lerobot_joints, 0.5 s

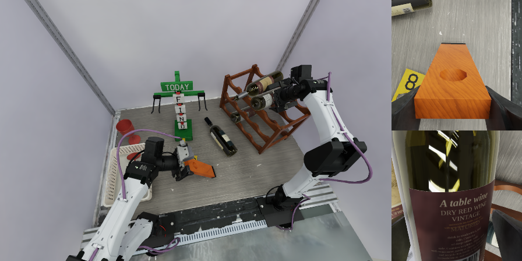R joints -10 102 108 -58 1 69, 451 -355 262, 60 -12 -79, -79 -22 -57, 85. L joints -23 62 52 -39 51 42, 195 97 202, 8 -88 -47, -100 -9 0, 62. Camera -27 107 824, 53 -8 -84, -17 -99 -1
{"right_j1.pos": -10.1, "right_j2.pos": 101.5, "right_j3.pos": 108.0, "right_j4.pos": -58.1, "right_j5.pos": 1.0, "right_j6.pos": 69.5, "right_grip.pos": 97, "left_j1.pos": -23.0, "left_j2.pos": 62.1, "left_j3.pos": 52.3, "left_j4.pos": -39.0, "left_j5.pos": 51.1, "left_j6.pos": 41.7, "left_grip.pos": 70}

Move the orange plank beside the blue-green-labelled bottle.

{"right_j1.pos": -10.2, "right_j2.pos": 101.7, "right_j3.pos": 125.0, "right_j4.pos": -75.2, "right_j5.pos": 0.9, "right_j6.pos": 60.9, "right_grip.pos": 97, "left_j1.pos": -23.0, "left_j2.pos": 62.1, "left_j3.pos": 52.3, "left_j4.pos": -39.0, "left_j5.pos": 51.1, "left_j6.pos": 41.7, "left_grip.pos": 45}
